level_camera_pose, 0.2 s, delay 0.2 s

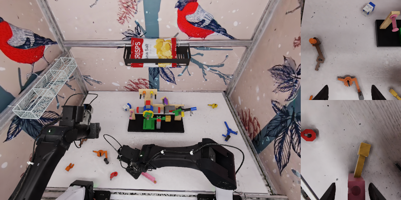R -93 753 257, -27 94 19, 56 -1 83, 45. L -289 587 379, 2 80 60, 100 -1 -3, 59. Camera 802, -1 72 70, 100 2 0
R477688314473594519556499583045 L428647345502580560600499497059

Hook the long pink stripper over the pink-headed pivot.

R478693315473594519557499582046 L428647345502580560600499497060
